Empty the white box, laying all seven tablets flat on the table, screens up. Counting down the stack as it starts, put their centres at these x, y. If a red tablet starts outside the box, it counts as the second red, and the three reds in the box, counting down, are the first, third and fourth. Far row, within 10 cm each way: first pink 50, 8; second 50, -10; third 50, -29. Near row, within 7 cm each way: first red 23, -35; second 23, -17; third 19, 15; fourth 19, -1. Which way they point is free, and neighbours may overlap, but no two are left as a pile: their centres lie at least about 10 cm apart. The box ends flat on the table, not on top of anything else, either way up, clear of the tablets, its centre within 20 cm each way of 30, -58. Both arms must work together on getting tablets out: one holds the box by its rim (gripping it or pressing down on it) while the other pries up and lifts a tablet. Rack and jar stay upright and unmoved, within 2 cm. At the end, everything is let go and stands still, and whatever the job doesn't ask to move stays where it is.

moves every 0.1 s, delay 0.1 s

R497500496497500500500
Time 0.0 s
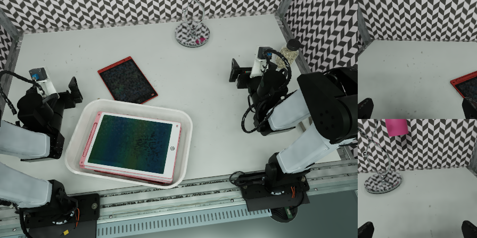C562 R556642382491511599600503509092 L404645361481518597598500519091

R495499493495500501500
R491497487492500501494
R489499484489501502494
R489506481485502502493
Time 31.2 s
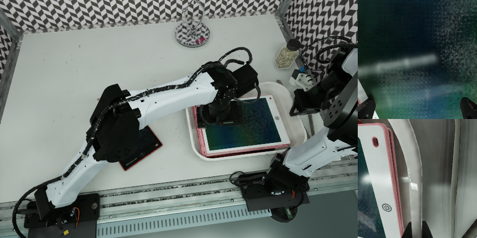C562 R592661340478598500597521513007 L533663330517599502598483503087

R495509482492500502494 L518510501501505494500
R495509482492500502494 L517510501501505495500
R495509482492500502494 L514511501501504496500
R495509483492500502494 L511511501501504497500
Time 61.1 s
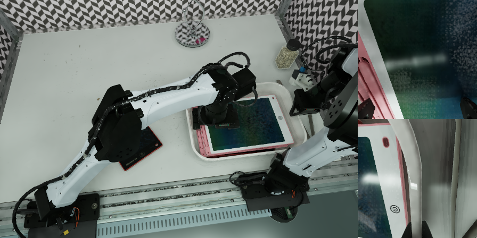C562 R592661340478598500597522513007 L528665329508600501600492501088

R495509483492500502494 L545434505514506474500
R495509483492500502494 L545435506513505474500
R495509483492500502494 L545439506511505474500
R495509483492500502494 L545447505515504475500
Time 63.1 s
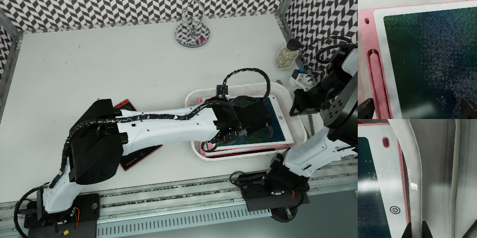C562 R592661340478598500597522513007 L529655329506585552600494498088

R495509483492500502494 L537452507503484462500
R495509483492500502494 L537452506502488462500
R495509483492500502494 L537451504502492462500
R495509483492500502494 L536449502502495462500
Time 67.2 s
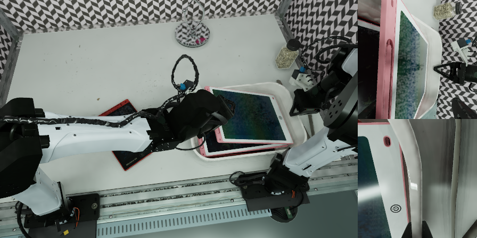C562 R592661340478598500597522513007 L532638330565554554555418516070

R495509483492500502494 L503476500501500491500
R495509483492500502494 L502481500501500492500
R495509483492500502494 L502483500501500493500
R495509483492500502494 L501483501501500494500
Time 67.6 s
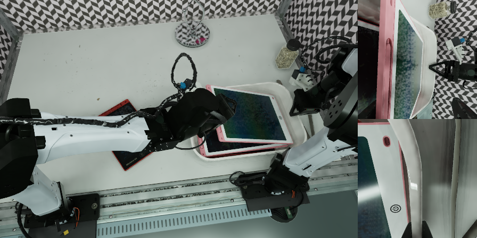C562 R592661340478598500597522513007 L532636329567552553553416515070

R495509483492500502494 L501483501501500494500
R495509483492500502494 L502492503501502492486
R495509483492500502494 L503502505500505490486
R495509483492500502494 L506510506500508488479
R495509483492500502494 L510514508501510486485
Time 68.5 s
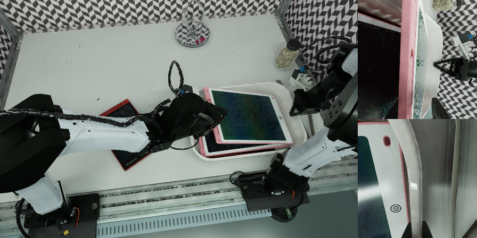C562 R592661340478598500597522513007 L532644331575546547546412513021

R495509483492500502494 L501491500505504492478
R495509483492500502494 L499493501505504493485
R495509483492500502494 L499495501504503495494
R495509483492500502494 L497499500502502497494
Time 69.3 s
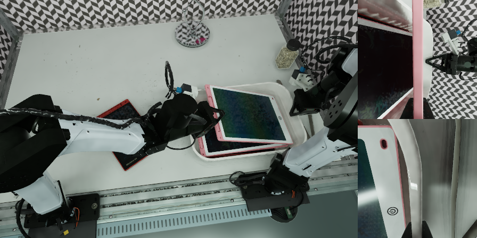C562 R592661340478598500597522513007 L531642330580540546541409508006

R495509483492500502494 L473415500506501488494
R495509483492500502494 L471415499506501488494
R495509483492500502494 L481441497505502491494
R495509483492500502494 L492464498504502494494
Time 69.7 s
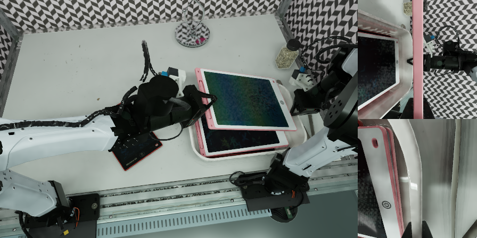C562 R592661340478598500597522513007 L521619330582532548534406506006

R495509483492500502494 L500480499503502496494
R495509483492500502494 L503483500503502496494
R495509483492500502494 L504479501504502494494
R495509483492500502494 L504475502505502492494
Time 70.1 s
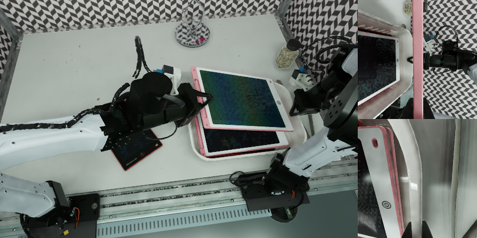C562 R592661340478598500597522513007 L520621329581535547536407507006

R495509483492500502494 L505474502505502492494
R495509483492500502494 L504474502505501492494
R495509483492500502494 L504474503505501492494
R495509483492500502494 L504474503505501492494
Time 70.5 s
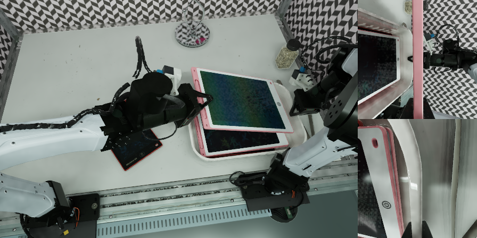C562 R592661340478598500597522513007 L520621329581536546536407507006

R495509483492500502494 L504474503505501492494
R495509483492500502494 L504474503505501492494
R495509483492500502494 L504474503505501492494
R495509483492500502494 L504474503505501492494
R495509483492500502494 L504475503505500492494
R495509483492500502494 L504477502505500493494
R495509483492500502494 L503479502504500494494
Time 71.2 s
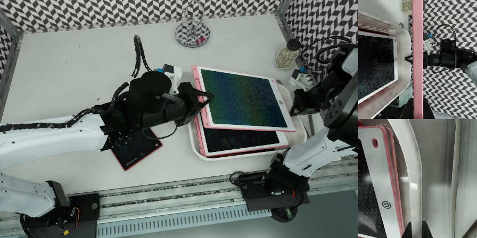C562 R592661340478598500597522513007 L520620329582534546535406506006

R495509483492500502494 L502481502504500495494
R495509483492500502494 L502482501504500495494
R495509483492500502494 L502482501503500495494
R495509483492500502494 L502482501503500495494
R495509483492500502494 L502482501503500495494
R495509483492500502494 L502482501503500495494
R495509482492500502494 L502482501503500495494
R495509483492500502494 L502482501503500495494
R495509483492500502494 L502483501503500495494
R495509483492500502494 L501486501503500496494
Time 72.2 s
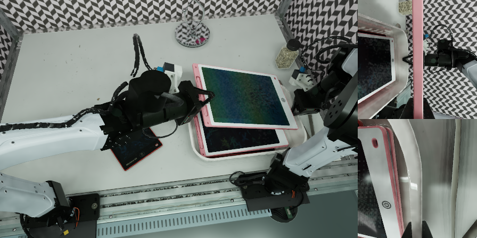C562 R592661340478598500597522513007 L521617330583531547532406504006

R495509483492500502494 L500490500502500497494
R495509483492500502494 L500494500
R495509483492500502494 L500496500
R495509483492500502494 L500496500
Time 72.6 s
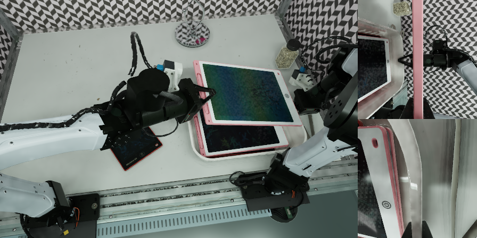C562 R592661340478598500597522513007 L521616330584528547531405503006

R495509483492500502494 L500497500
R495509483492500502494 L500497500
R495509483492500502494 L486491503500497500494
R495509483492500502494 L472486507500494500494
R495509483492500502494 L472487507500494500494
R495509483492500502494 L466497508499493501494
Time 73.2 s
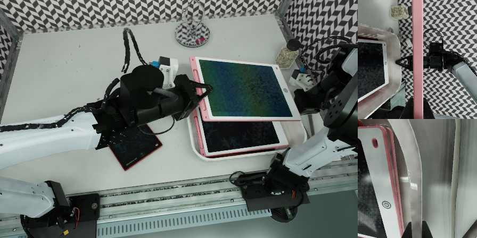C562 R592661340478598500597522513007 L516608332583523551526404501006

R495509483492500502494 L463515509497491504494
R495509483492500502494 L456528511495490507494
R495509483492500502494 L453530513494488508494
R495509483492500502494 L453525513494487507494
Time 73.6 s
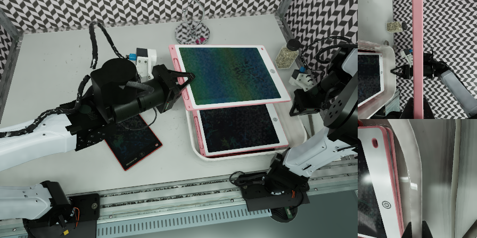C562 R592661340478598500597522513007 L504606335578522558525403503006

R495509483492500502494 L454522512495487506494
R495509483492500502494 L453524513494486505494
R495509483492500502494 L453527515494485505494
R495509483492500502494 L453529515493484506494
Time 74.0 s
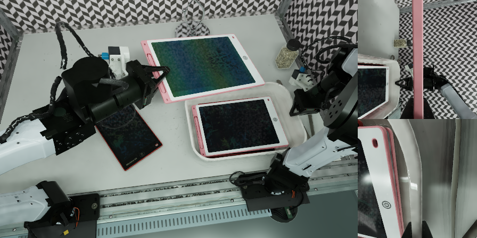C562 R592661340478598500597522513007 L489604339570521568524403505006

R495509483492500502494 L454529516492484505494
R495509483492500502494 L454529515492484505494
R495509483492500502494 L454529516492483504494
R495509482492500502494 L454530515492483504494
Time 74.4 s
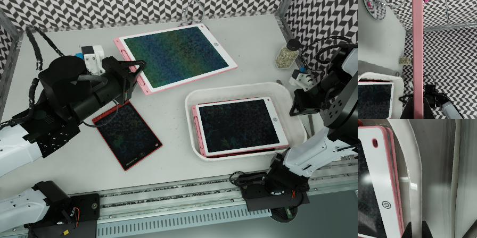C562 R592661340478598500597522513007 L477605344560521577524403508006

R495509483492500502494 L454530515492482504494
R495509483492500502494 L455530515492482503494
R495509483492500502494 L455530515492482503494
R495509483492500502494 L454531515492482502494
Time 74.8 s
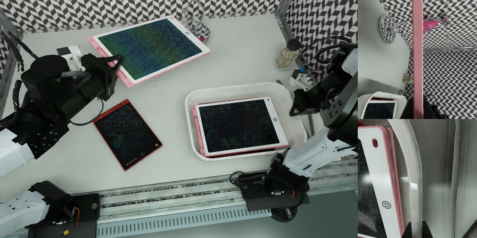C562 R592661340478598500597522513007 L461607350543522587522403514006

R495509483492500502494 L455531514492483502494
R495509482492500502494 L455530513492482501494
R495509483492500502494 L456529513492482501494
R495509483492500502494 L457528512493483500494
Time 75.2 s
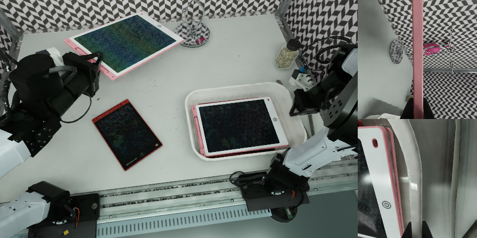C562 R592661340478598500597522513007 L448609354529524593520404518006

R495509483492500502494 L456529512493482500494
R495509483492500502494 L455530512493482500494
R495509483492500502494 L456529513494482500494
R495509483492500502494 L455529513495482499494
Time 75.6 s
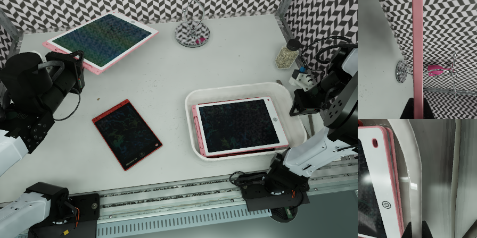C562 R592661340478598500597522513007 L432612358510526596516404524006

R495509483492500502494 L455529512495482499494
R495509483492500502494 L455528512495483499494
R495509483492500502494 L454528511496483499494
R495509483492500502494 L455528510496483498494
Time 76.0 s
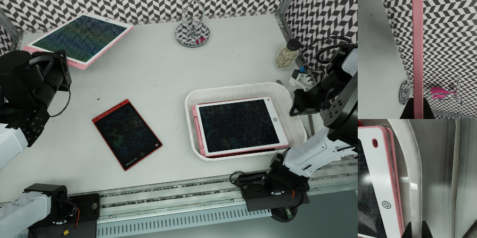C562 R592661340478598500597522513007 L418616362494527596512405528006

R495509483492500502494 L455529509496483498494
R495509483492500502494 L455529508497483498494
R495509483492500502494 L455530508497483498494
R495509483492500502494 L455530507497483498494
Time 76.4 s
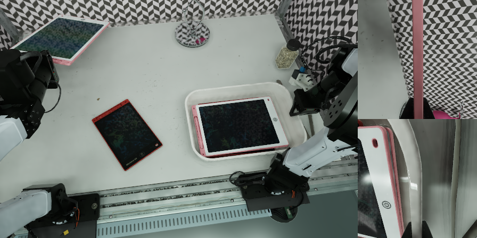C562 R592661340478598500597522513007 L403620366478528594507405530006

R495509483492500502494 L455531507497484498494
R495509482492500502494 L455531506498485498494
R495509483492500502494 L456530506498485498494
R495509483492500502494 L459530507499486498494
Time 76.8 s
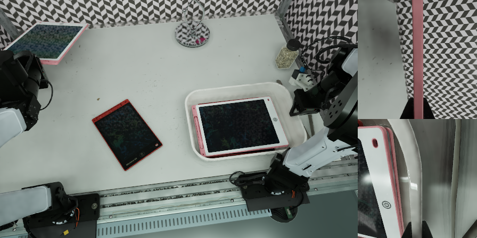C562 R592661340478598500597522513007 L391627368466530589502405532006

R495509483492500502494 L461531509499487498494
R495509483492500502494 L470523508500490499494
R495509483492500502494 L476520509501491499494
R495509483492500502494 L480516510502493499494
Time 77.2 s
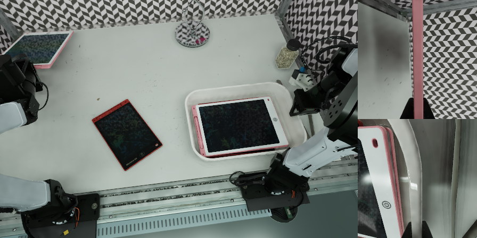C562 R592661340478598500597522513007 L380636370457533584498406535006

R495509483492500502494 L486521507502494499494
R495509483492500502494 L490529500500495499494
R495509483492500502494 L496535494499496498494
R495509483492500502494 L498540490498497498494
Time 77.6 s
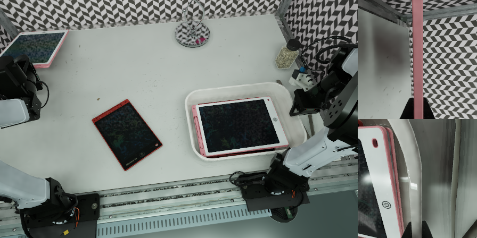C562 R592661340478598500597522513007 L376640373455530584498405533006

R495509483492500502494 L499542487492497497514
R495509483492500502494 L499540487487497496509
R495509483492500502494 L499536487483497496521
R495509483492500502494 L500542486479497495513
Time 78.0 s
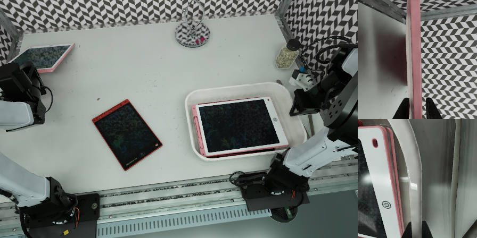C562 R592661340478598500597522513007 L376645372455532583497406534021

R495509483492500502494 L500548485474497495515
R495509483492500502494 L501552483470497495507
R495509483492500502494 L501556481467498495510
R495509483492500502494 L502561479465498495507
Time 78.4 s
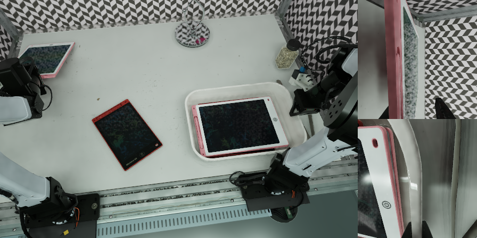C562 R592661340478598500597522513007 L376648373455541579494410544037

R495509483492500502494 L502567476463498495511
R495509483492500502494 L504573474461498495507
R495509483492500502494 L506567461465498496500
R495509483492500502494 L508556450470499496500
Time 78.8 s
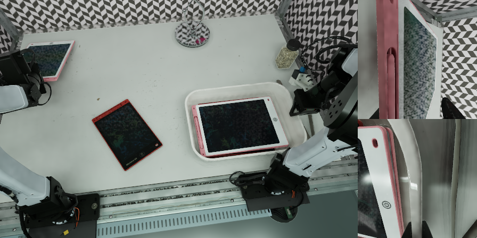C562 R592661340478598500597522513007 L374655374456556570491420559049

R495509483492500502494 L509546443475499497500
R495509483492500502494 L509539439478499498500
R495509483492500502494 L509525445481499498500
R495509483492500502494 L507517450481499498500
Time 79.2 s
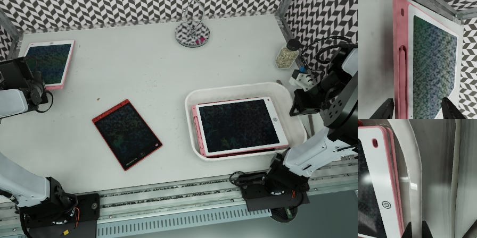C562 R592661340478598500597522513007 L377659366457564564490427567049

R495509483492500502494 L505502458481499498500
R495509483492500502494 L506496461478499497500
R495509483492500502494 L506508465478499496500
R495509483492500502494 L505522468479499496500
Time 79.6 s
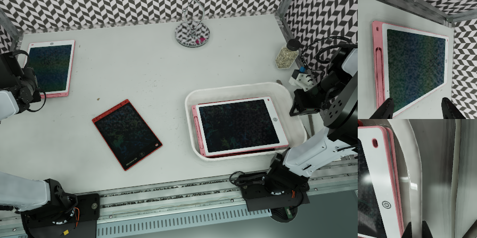C562 R592661340478598500597522513007 L377647362456563565491426566049

R495509483492500502494 L506541466478498496500
R495509483492500502494 L506547467477498496500
R495509483492500502494 L505543470479498496500
R495509483492500502494 L504541471481498497500
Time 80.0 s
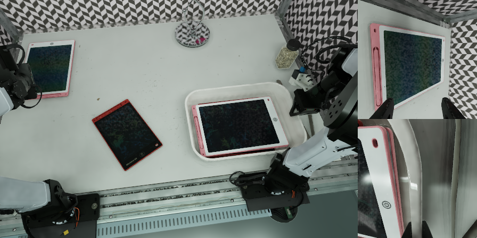C562 R592661340478598500597522513007 L378645361457565563491428569049

R495509483492500502494 L503539472482498497500
R495509483492500502494 L503539473482498497500
R495509483492500502494 L503539473482498497500
R495509483492500502494 L504538473482498497500
R495509483492500502494 L504538473482498497500
R495509483492500502494 L503538473482498497500
R495509483492500502494 L503538474483498497500
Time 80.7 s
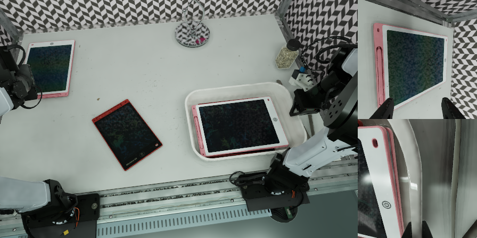C562 R592661340478598500597522513007 L378645361457566562491428569049

R495509483492500502494 L503538474483498497500
R495509483492500502494 L503538474483498497500
R495509483492500502494 L503538474483498497500
R495509483492500502494 L503538474483498497500
R495509483492500502494 L503537475483498498500
R495509483492500502494 L503533477485499498500
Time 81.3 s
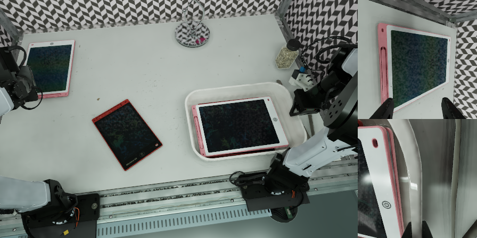C562 R592661340478598500597522513007 L378649358457569558489432573049

R495509483492500502494 L503522482489499498500
R495509483492500502494 L503514487492500499500
R495509483492500502494 L502512489493500499500
R495509483492500502494 L502511489493500499500
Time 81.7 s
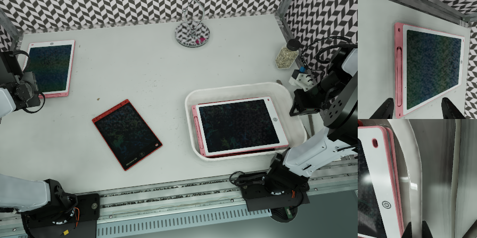C562 R592661340478598500597522513007 L378652356458572555489436576049

R495509483492500502494 L502511489494500499500
R495509483492500502494 L502511489494500499500
R495509483492500502494 L514507487493505499500
R495509483492500502494 L526504485492510498500
R495509483492500502494 L539500483492516498500
R495509483492500502494 L548496483492521497500
R495509482492500502494 L544498484492520497500
R495509483492500502494 L544501483490520497500
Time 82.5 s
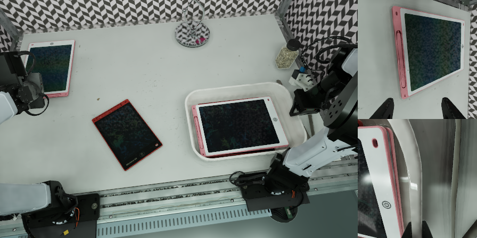C562 R592661340478598500597522513007 L387648355465573559498437578049

R495509483492500502494 L547504483489522497500
R495509483492500502494 L543504484489519497500
R495509483492500502494 L544501485490520497500
R495509483492500502494 L545497486490521498500
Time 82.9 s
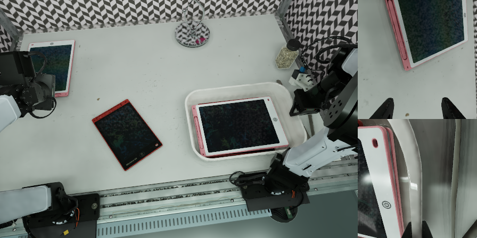C562 R592661340478598500597522513007 L399648353477577560512441580049

R495509483492500502494 L540495489492519498500
R495509483492500502494 L542491490493520498500
R495509483492500502494 L544492489492520498500
R495509483492500502494 L540493490492518498500
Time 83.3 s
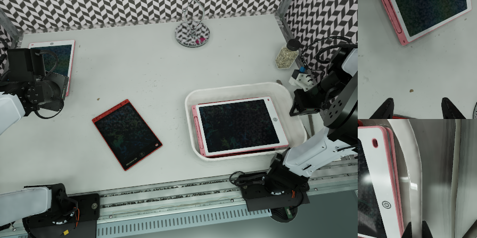C562 R592661340478598500597522513007 L411646352489580559527445579049

R495509483492500502494 L541493490492519499500
R495509483492500502494 L542495489491520499500
R495509483492500502494 L540498489490518500500
R495509482492500502494 L542500489489519500505
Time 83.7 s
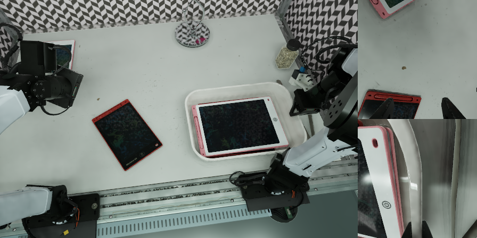C562 R592661340478598500597522513007 L425642353501582557543448574049

R495509483492500502494 L543501488489519500505
R495509483492500502494 L541501487489518500500
R495509483492500502494 L543500487489518501500
R495509483492500502494 L544500487489518502500
